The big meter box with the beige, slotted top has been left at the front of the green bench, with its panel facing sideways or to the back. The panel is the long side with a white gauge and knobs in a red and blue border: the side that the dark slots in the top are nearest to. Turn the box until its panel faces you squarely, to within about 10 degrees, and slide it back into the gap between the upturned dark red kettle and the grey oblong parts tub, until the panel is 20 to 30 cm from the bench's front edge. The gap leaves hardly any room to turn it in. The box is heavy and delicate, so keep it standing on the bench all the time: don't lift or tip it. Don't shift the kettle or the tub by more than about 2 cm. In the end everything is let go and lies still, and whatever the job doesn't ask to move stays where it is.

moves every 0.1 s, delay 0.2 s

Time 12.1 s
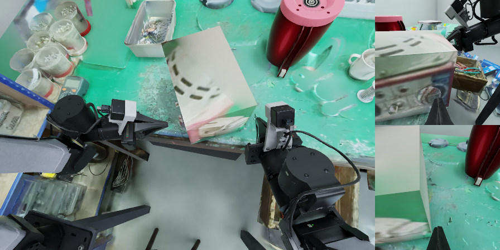C569 R529601288491539592600499510000 L477597288599510506506500400000

R500495486505537500500 L509510496496522499500
R503499494503534499500 L508512497494518501500
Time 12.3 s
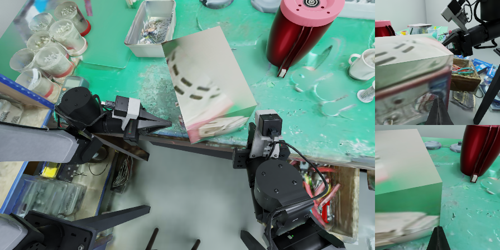C569 R524599284505536593600499495000 L480596288599506492491503400000

R506503495501530498500 L506514496493515502500
R513503501500523497500 L510513497493509504500
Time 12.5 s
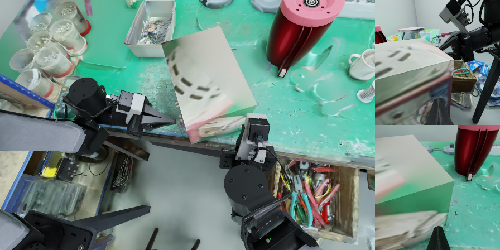C569 R519599285516534593598500483000 L482595290598505482482505402000

R514501508499516497500 L515513500493504506500
R509497510501509500500 L515513499493502506500
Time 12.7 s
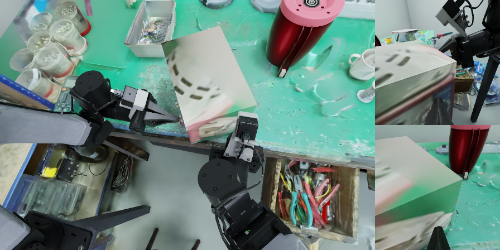C569 R518599286525534591596501473000 L484595291597504478477506403000

R503491511503505503500 L512515499493500506500
R499486513505500505500 L512515501494497506500
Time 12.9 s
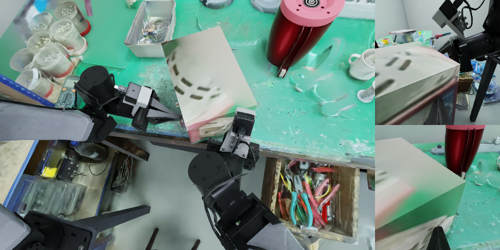C569 R518599288528534590596501470000 L485595291597505475475505403000

R495481518507495507500 L514515504495494506500
R492475524509490508500 L516515508496490507500
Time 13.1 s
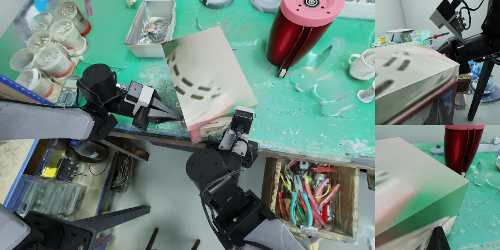C569 R518599288529534590595500469000 L485595290596505474474504404000

R488471529511484508500 L518515512497487508500
R486470533512479507500 L519515516497484509500
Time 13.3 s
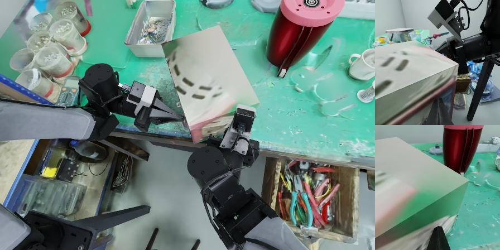C569 R520599290529534589595500469000 L487595290597506475474503403000

R483469534512474506500 L518514520497481510500
R481470536512470504500 L519512523497479510500
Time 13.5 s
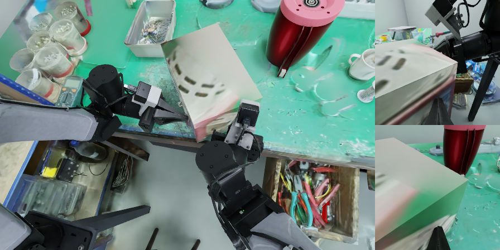C569 R522599293526534590596500472000 L490596291597508479478502402000

R479471536512466503500 L519510526498477510500
R478473537511465503500 L519506528499476510500
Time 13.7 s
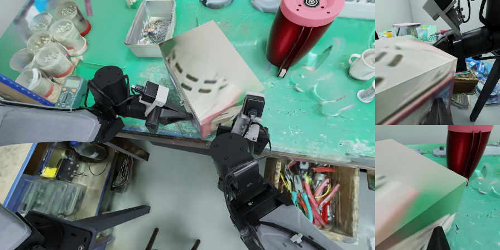C569 R524599297520534592598501479000 L493598293598511485485501401000

R476474537511465502500 L518504529499475510500
R474475537510466502500 L517501532499474510500
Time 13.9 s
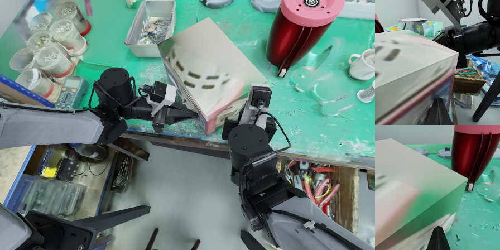C569 R526599301514534593599500485000 L495599294599514490490500400000

R471475537510465502500 L516499535499473509500
R467476536509465502500 L514498537499473508500
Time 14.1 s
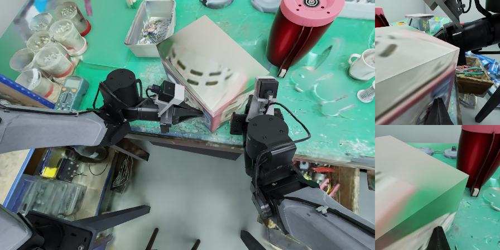C569 R529601307504535594600500496000 L499601297598519500500500400000

R466478534508464502500 L512497539500473507500
R463480532506464502500 L510496540500472506500
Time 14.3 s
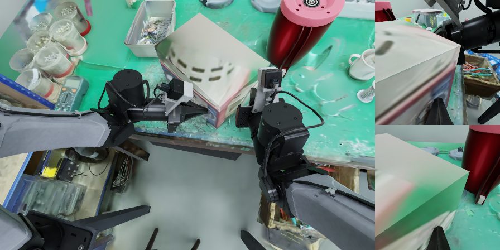C569 R531601313495535594600500505000 L502601299597523508508499400000

R462483529504465502500 L508496541500472506500
R460484517504470502500 L503497534500478504500
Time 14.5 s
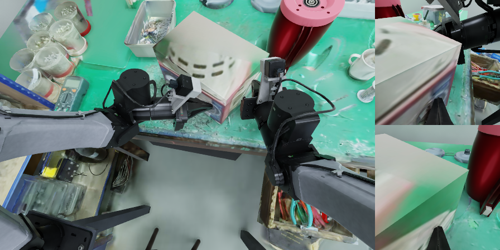C569 R532601317489535593599501511000 L504601302596525515515499401000

R461486513504473502500 L502498532500480503500
R462487509504475502500 L501499528500483503500
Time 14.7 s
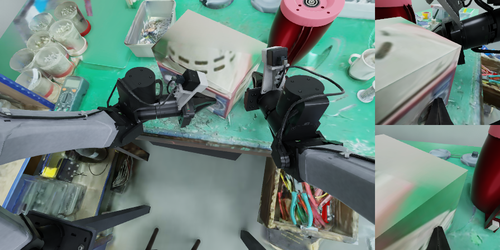C569 R532601324480535592598501521000 L507600306593527525526500403000

R464488511503476502500 L501499529501483502500
R464489509503477502500 L501499527501485502500
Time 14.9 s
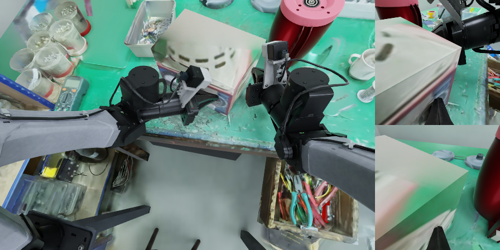C569 R532601326476535591597501525000 L508600308592528529530500405000

R464489503503480502500 L499501524501487502500
R464489501503481502500 L498502522501488501500
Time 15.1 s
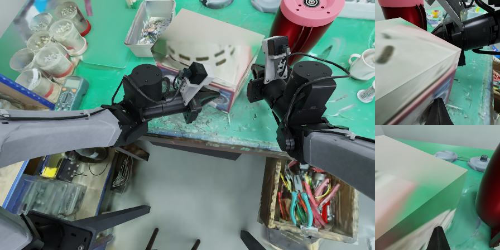C569 R533601329473535590596501529000 L509599309590529532533500406000

R465489501503482502500 L498503521501489501500
R466489503503482502500 L499502522501489501500
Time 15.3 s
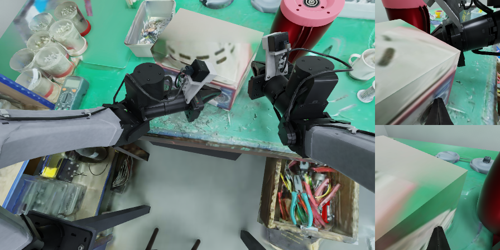C569 R533601330471535589595501531000 L509599310590529534535500406000

R466490503503483502500 L499502522502489501500
R467490503503483502500 L499502521502489501500
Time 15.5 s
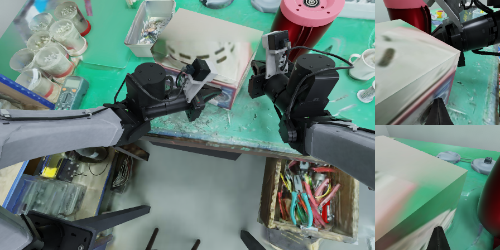C569 R533601332470535589595501532000 L510599311589529535536501407000

R467489500503484502500 L498503520501490501500
R466489498503484502500 L497503519501490501500
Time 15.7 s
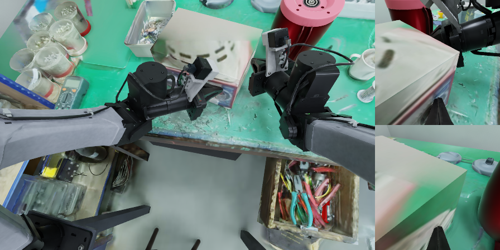C569 R533601333468535588594501533000 L510599312589529536538501407000

R466489496503485502500 L496503517501491501500
R466489495503485502500 L495503517501491501500
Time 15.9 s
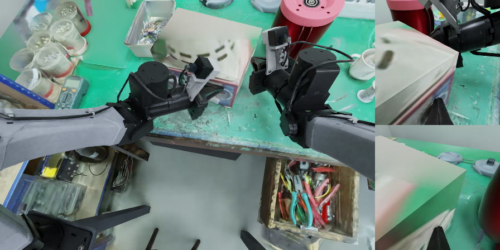C569 R533601334468535588594501534000 L511599312588529537538501408000

R466489495503485502500 L495503517501492501500
R466489495503485502500 L495503517501492501500
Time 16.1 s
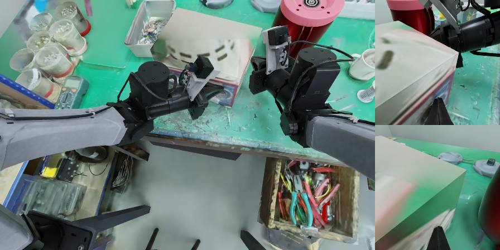C569 R533601334468535588594501534000 L511599312588529537538501408000

R466489495503486502500 L495503517501492501500
R466489494503486502500 L496503515501492501500
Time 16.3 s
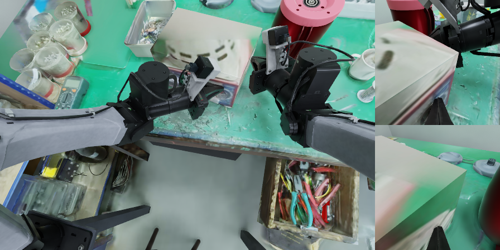C569 R533601334467535588594501534000 L511599312588529537539501408000

R467490494503486502500 L496503514501493501500
R467490494503486502500 L495502514501493501500
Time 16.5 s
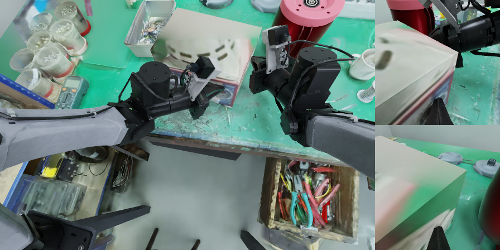C569 R533601334467535588594501535000 L511599312588529538539501408000

R467490494503486502500 L495502514501493501500
R467490494503486502500 L495502513501493501500
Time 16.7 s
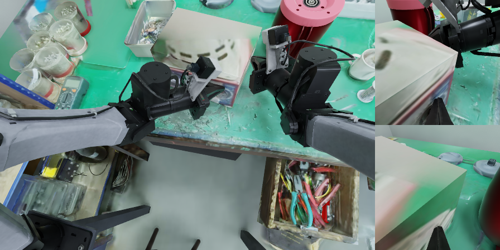C569 R533601334467535588594501535000 L511599312588529538539501408000

R468490494503487502500 L494502513501493501500
R468491494503487502500 L494502513501493501500
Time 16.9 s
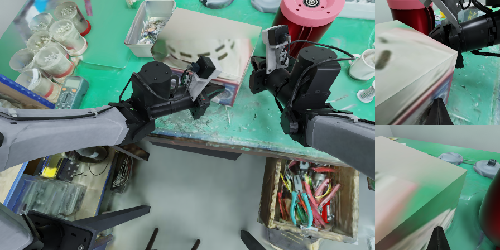C569 R533601334467535588594501535000 L511599312588529538539501408000

R482495497502492501500 L497501508500496500500
R497500499500498500500 L499499502499499500500
R501501500500500500500 L499499501499500499500
R503501485500501500500 L486500497
R506500470501502500500 L473500494500499499500
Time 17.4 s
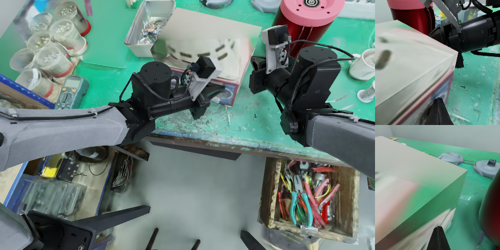C569 R533601334467535588594501535000 L512599312588529538539501408000

R509500456502503501500 L460501490500498499500
R509488466504503501500 L464498490
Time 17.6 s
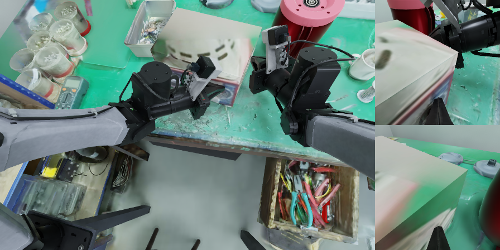C569 R533604332467536587594502535000 L510600312588529538540501408000

R506469471509504501500 L465488493502499496500
R503462471512505501500 L465482494504500495500
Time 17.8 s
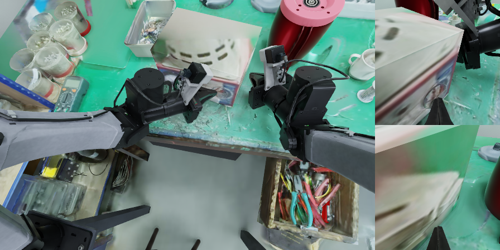C569 R533609325467541585594503535000 L505603311586532540542499409000

R501468459510506501500 L457486492503500495500
R502474470509507501500 L467488491502501496500
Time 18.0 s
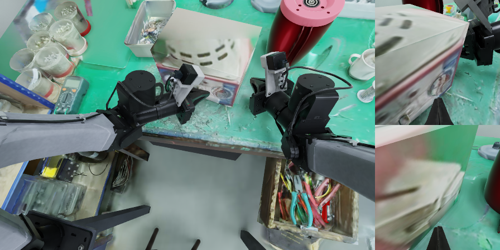C569 R532607319466539586593503536000 L499603312585531543545500411000

R498476474508508501500 L469487495503502496500
R496477474508510501500 L469487497503502496500
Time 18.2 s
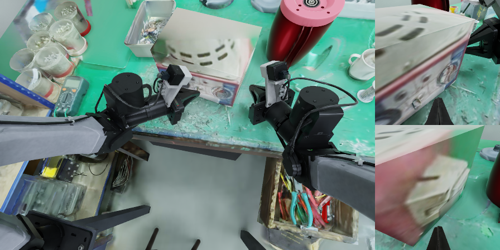C569 R529606312464537586593503537000 L492603313584530546548499412000

R491479466508511501500 L460489500503502496500
R497478476508511501500 L468490498503502497500
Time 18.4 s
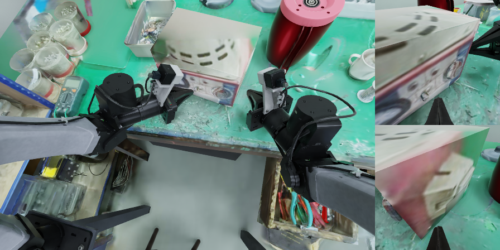C569 R528606310465536586593502537000 L490602313584529546549499413000

R493477487508512501500 L472490503504503497500
R489477495508514501500 L474490507504503497500
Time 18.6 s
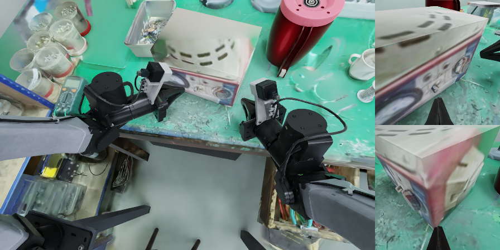C569 R523606304465536586593501537000 L483602316582528549552499414000

R480479493508514501500 L471491511504503497500
R481481506508514501500 L469493520504501498500
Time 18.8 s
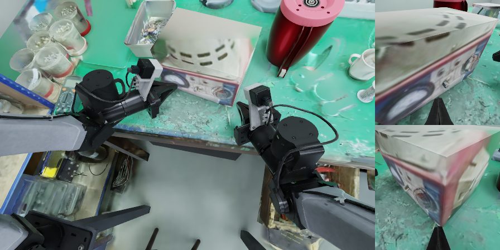C569 R518605302467535588593500536000 L479601319582526551553499415000

R489483521507515502500 L474494523504502499500
R501486528506516502500 L486496517504504499500
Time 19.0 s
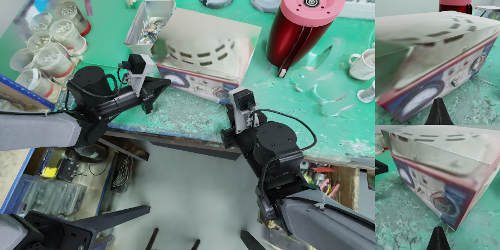C569 R510604300466533588593498536000 L472600324580525554556499417000

R514491528504514501500 L497500513502504500500
R523497522501511500500 L505505509500505501500
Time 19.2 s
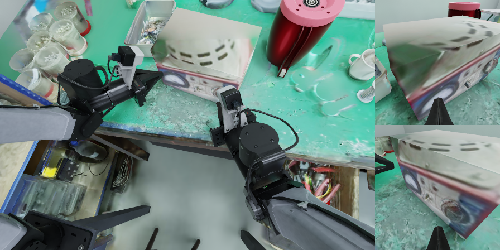C569 R506601305469530590594498533000 L469597330579521557558501419000

R535494522502514500500 L507505506500505501500
R544490523504517500500 L504505504499504501500
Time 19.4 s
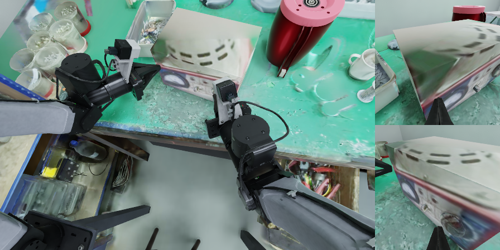C569 R505600307471528591595498531000 L469597332580520557558502418000

R548490521504517500500 L502503505500500501500
R547490518504515499500 L502502505501497501500
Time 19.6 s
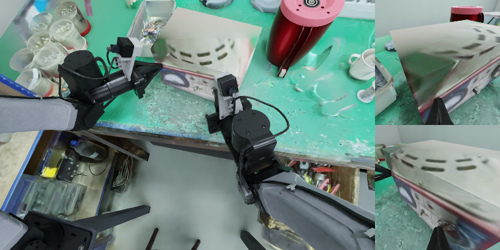C569 R508599311474526593596498528000 L470598332581521554555501417000

R542491516503509499500 L502502506501493501500
R543492519503505499500 L502502507500489501500
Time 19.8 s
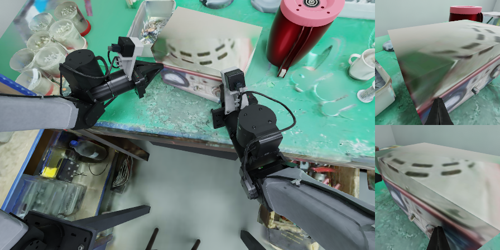C569 R510599312475526593596498527000 L470598332582521554555500416000

R546493522503501499500 L504503507500484501500
R548494524503499498500 L505503507500482501500
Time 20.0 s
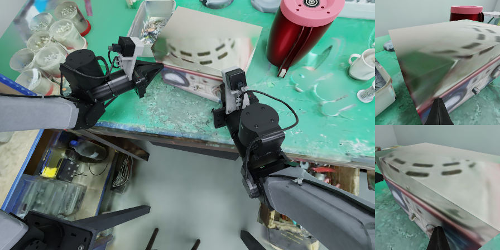C569 R511598312471526592595499530000 L471598333580521556557501418000

R552495527502498498500 L508504505500481501500
R554496529501497497500 L509504503500481501500
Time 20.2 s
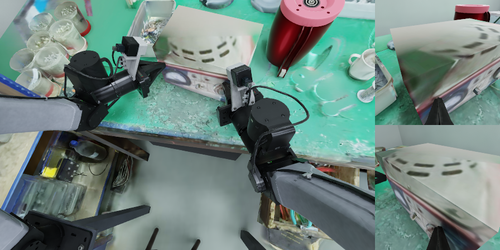C569 R513598314467525591594499535000 L472598334577522560561501421000

R552499535500502497500 L507503513500485501500
R550501539499507497500 L503503523501490501500
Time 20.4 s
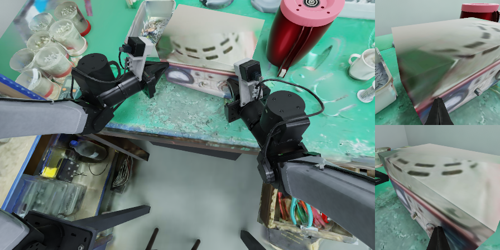C569 R517598317458525587590500543000 L475598334571523567569502427000

R545502542499511497500 L499503535501493501500
R540502538499512497500 L495503538500494501500
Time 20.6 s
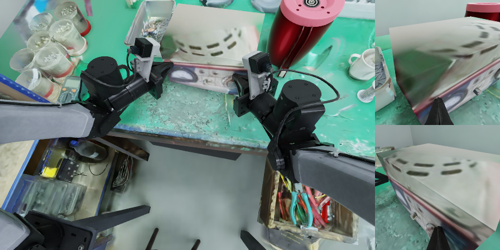C569 R521599322455525586589500546000 L479598335568522570571502430000

R535503528498511497500 L491504531499495501500
R534504524498511497500 L487504529499495502500
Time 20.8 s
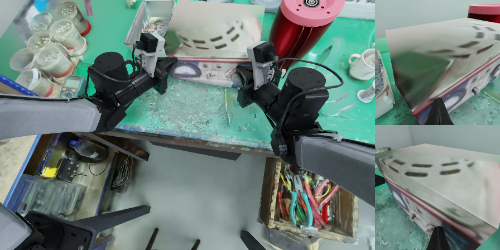C569 R522598327455525586589500546000 L480598339568521570571503430000

R535504523498512497500 L487504527499495502500
R537503524499512497500 L488504527500495502500
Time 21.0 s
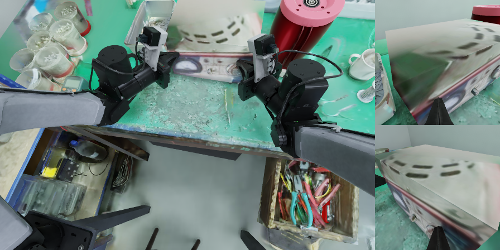C569 R522598330455525586588500547000 L481598342568521571572503430000

R538503523499513497500 L488504525500495502500
R538503519499513497500 L488505520500495502500
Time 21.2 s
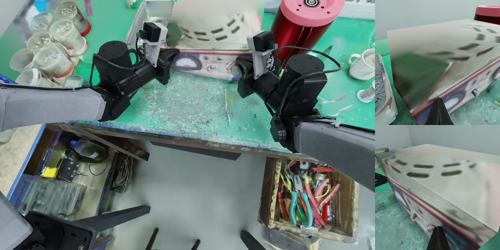C569 R522598333454525585588500548000 L481598346567521571572502431000

R539502518500514497500 L488506517499496502500
R539502518500514497500 L488506517500496502500
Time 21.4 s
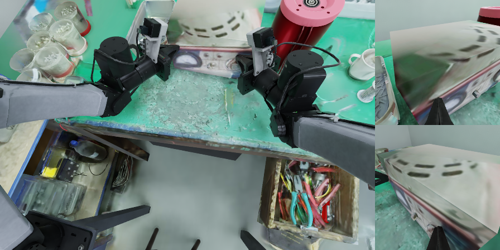C569 R522598335454525585588500548000 L481597348567520571573503431000

R540501519500514497500 L488506518500496502500
R540500520500514497500 L488506518500496502500
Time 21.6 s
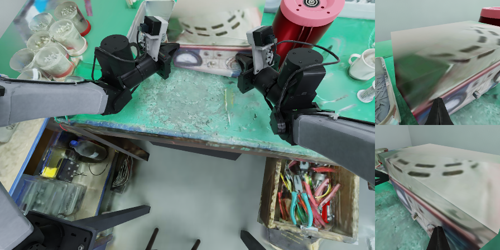C569 R522598335453525585588500548000 L481597349567520571573503431000

R541500519500514497500 L488506517500496502500
R541501516500515497500 L488506514499496502500
